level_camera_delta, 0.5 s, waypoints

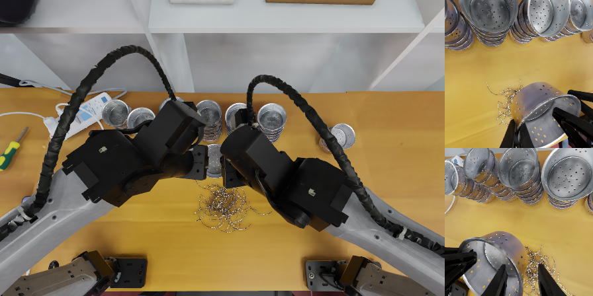R 19 496 157, -37 80 46, 93 31 22, 34. L -50 492 155, 33 90 30, 94 -29 -17, 6. Camera 699, 0 94 35, 100 0 0

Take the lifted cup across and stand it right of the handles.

R499496500501500501466 L500500500501500500494
